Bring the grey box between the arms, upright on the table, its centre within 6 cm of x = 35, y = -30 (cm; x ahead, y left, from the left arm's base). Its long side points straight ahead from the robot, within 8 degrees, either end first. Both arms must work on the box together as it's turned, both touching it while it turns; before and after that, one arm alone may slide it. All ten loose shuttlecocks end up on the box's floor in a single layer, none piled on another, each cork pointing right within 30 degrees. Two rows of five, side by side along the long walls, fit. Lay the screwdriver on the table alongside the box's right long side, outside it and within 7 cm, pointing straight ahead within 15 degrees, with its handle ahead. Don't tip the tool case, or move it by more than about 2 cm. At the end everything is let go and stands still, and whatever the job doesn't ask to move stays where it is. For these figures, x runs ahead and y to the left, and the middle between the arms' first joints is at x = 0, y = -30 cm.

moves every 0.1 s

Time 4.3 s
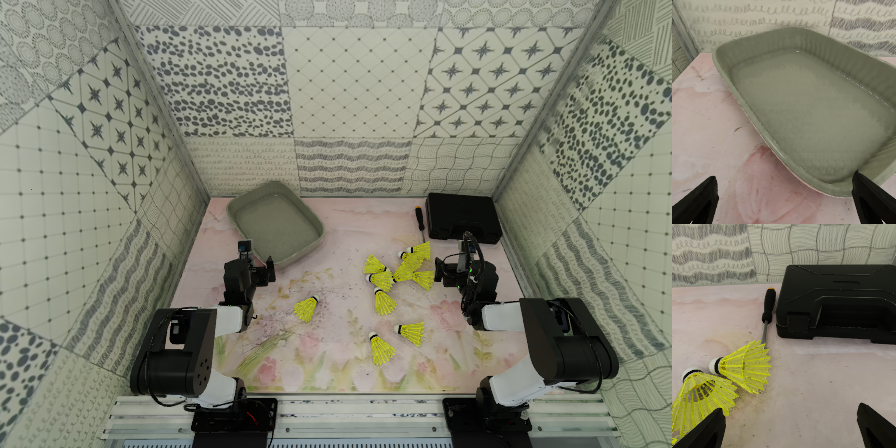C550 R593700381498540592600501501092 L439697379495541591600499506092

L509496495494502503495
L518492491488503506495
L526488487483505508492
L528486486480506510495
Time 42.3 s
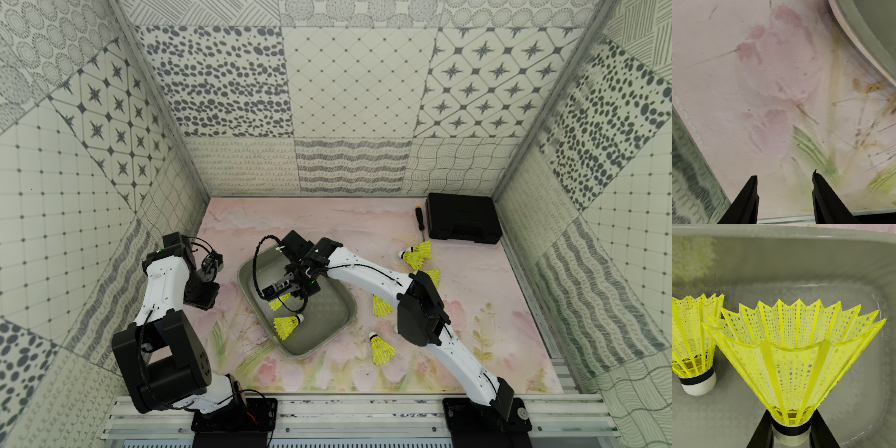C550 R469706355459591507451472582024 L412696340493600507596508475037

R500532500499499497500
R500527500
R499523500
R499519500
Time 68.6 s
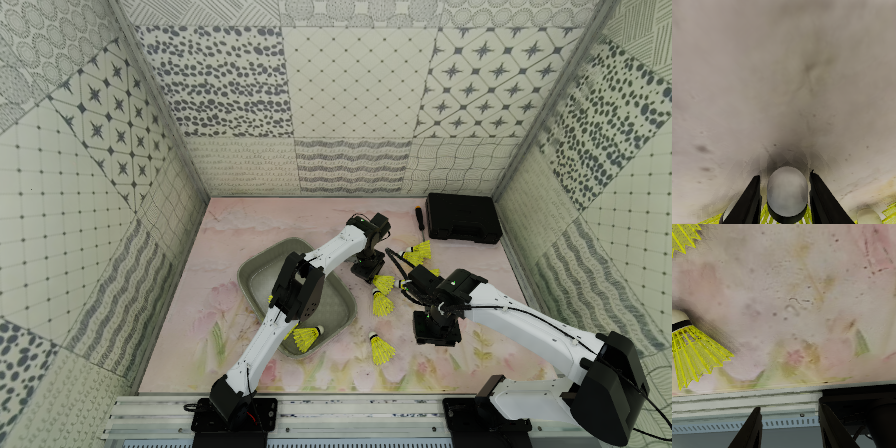C550 R560696315498600492600501491041 L532718373524597493560491579032

L499501502501501499495
L500500501501500499492
L500500500500500500492
L500499500500500500492
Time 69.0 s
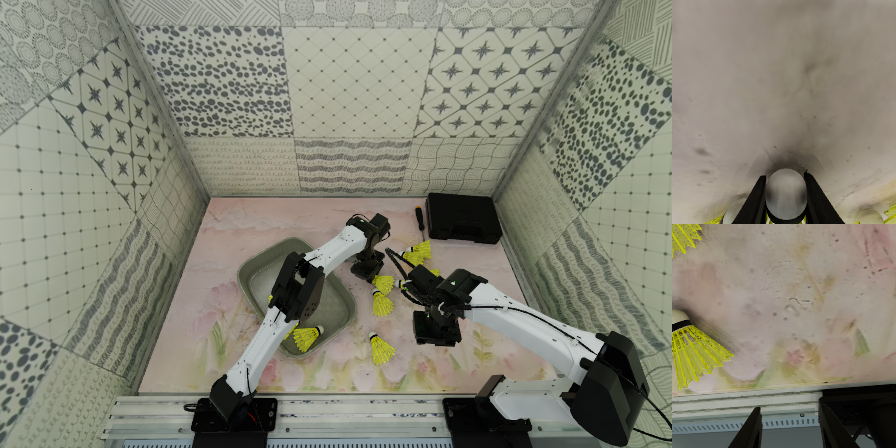C550 R560696315498600492600501491041 L532718373524597493561491579026

L499499501500500500492
L500499501500500500495
L500500500500500500495
L500499500500500500506
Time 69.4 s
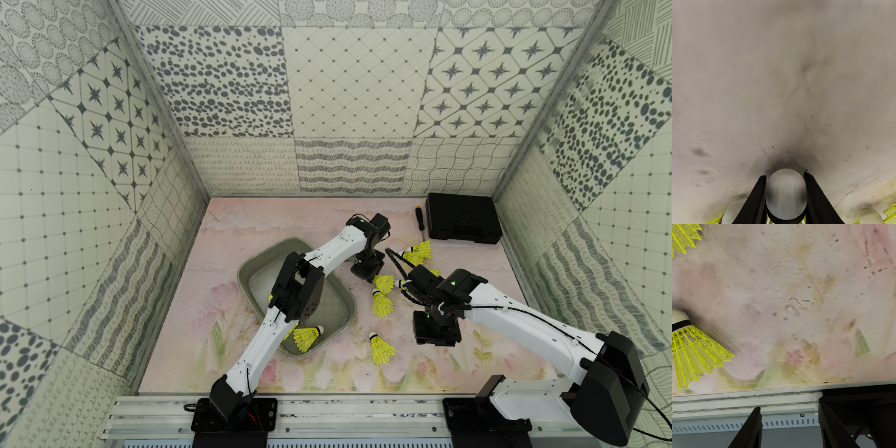C550 R560696315498600492600501491041 L532718374524597493561490579025

hold
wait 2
L500484500501499499500
L500468500503499498500
L498445499505500496500
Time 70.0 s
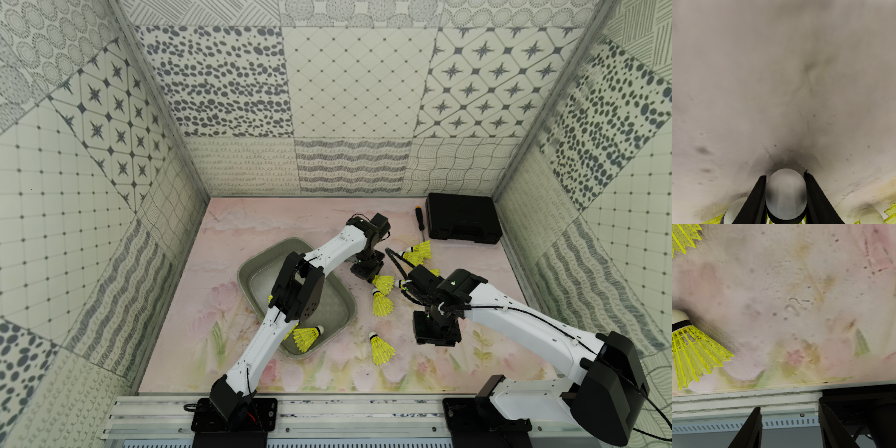C550 R560696315498600492600501491041 L531718373524597493561491579025

L497423500507501494500
L497428502507501494500
L487432500509509496500
L473446495508516500500
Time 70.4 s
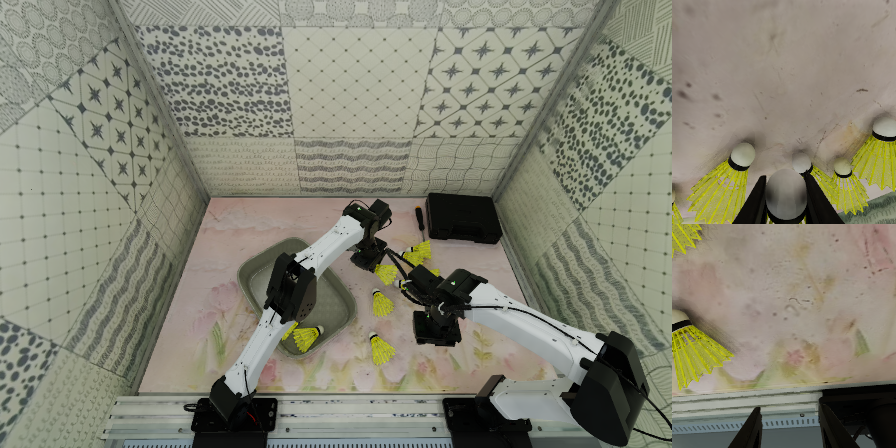C550 R560696315498600492600501491041 L531701374528596498564483575025

L461462493506521504500
L456472493506524506500
L455481494506526507500
L456486494506528508500
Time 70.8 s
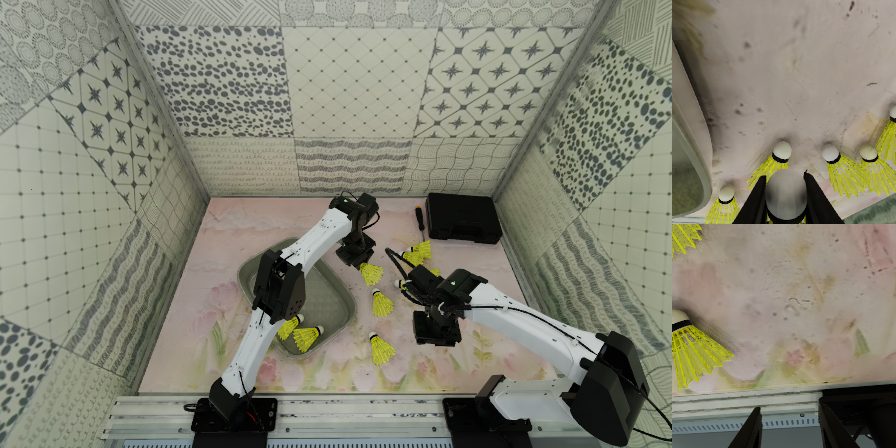C550 R560696315498600492600501491041 L520697372523597495579485559025

L458486494506529507500
L458486495506530507500
L458485495506530507500
L458484496506530506500
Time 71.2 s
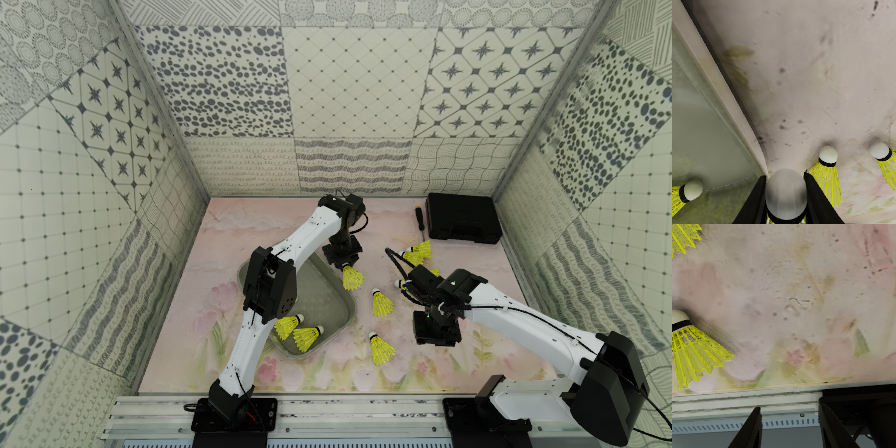C550 R560696315498600492600501491041 L508698371514599491593490534025

L457485495505530506500
L457485495505530506500
L457485495504530506500
L457486495503530506500
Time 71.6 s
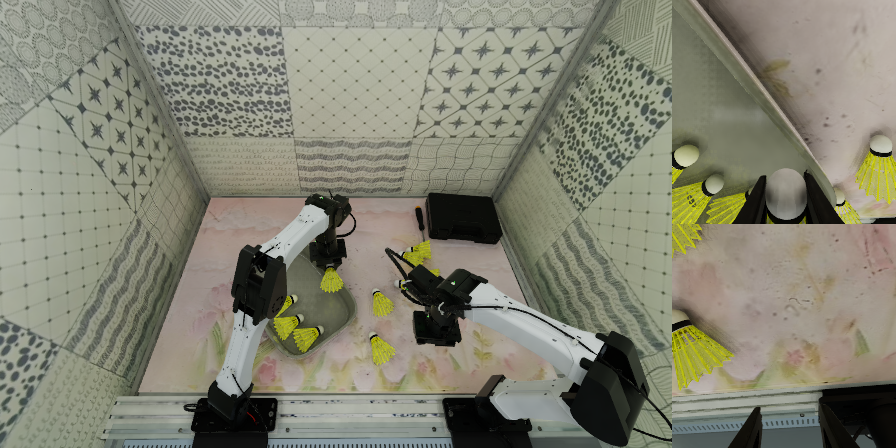C550 R560696315498600492600501491041 L497698369506599489600494507025

L458486495502530506500
L457487494502530506500
L457487494501530506500
L457487493500530506500
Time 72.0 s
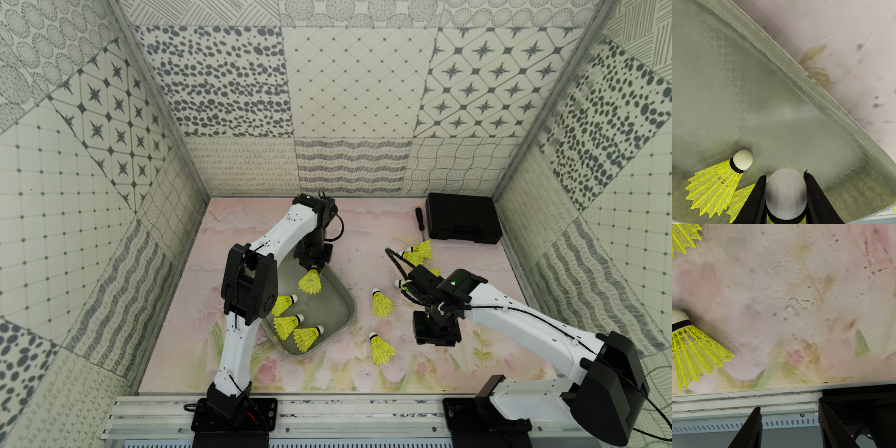C550 R560696315498600492600501491041 L485698368498599487598499480025

L457486495500530506500
L457487493499530506500
L457487493498530506500
L457487493497530505500
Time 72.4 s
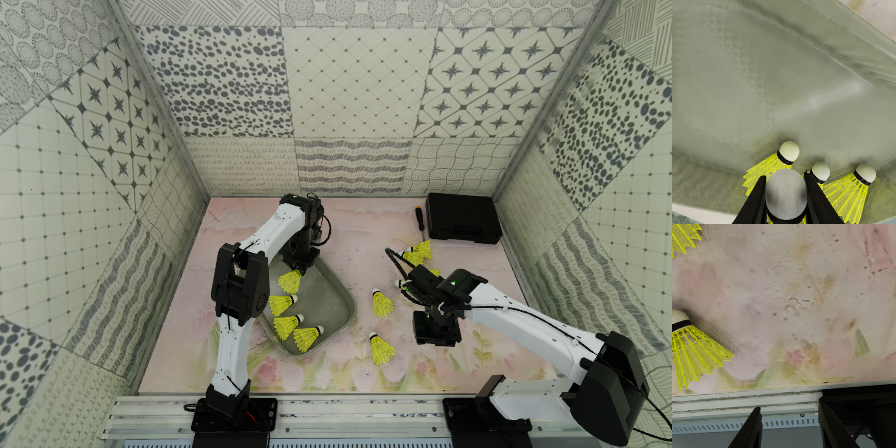C550 R560696315498600492600501491041 L473698367490598485589502454025

L457490493496530505500
L457493492496530505500
L460504492495529505500
L464514495496527504500
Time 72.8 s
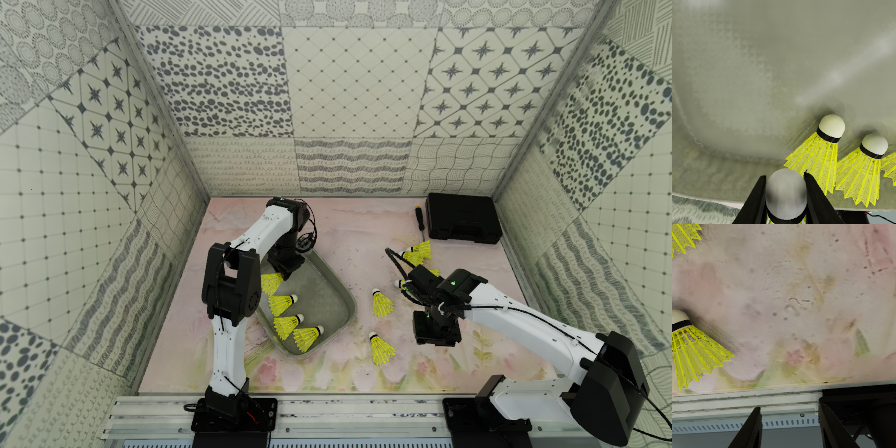C550 R560696315498600492600501491041 L461701364481596480573500432025

L476511500499520502500
L485512504501513501500
L492513506503508500500
L495510504503505500500
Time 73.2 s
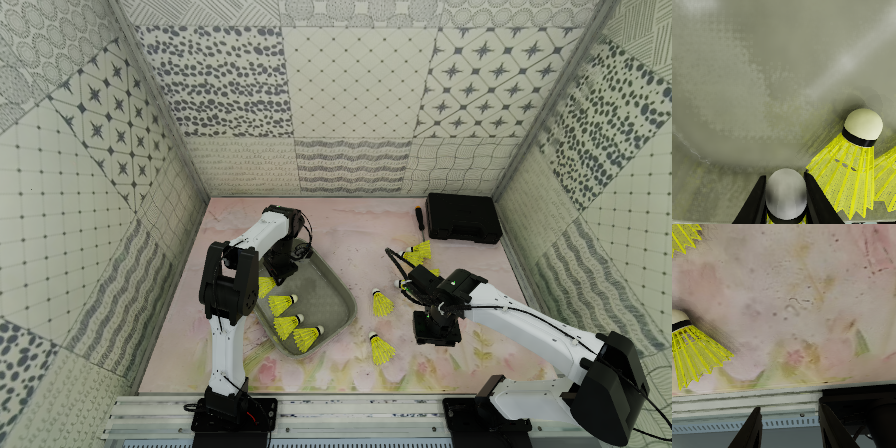C550 R560696315498600492600501491041 L456707363478595480563498422025

L495513503502503501500
L496513504
L496515503
L496513501
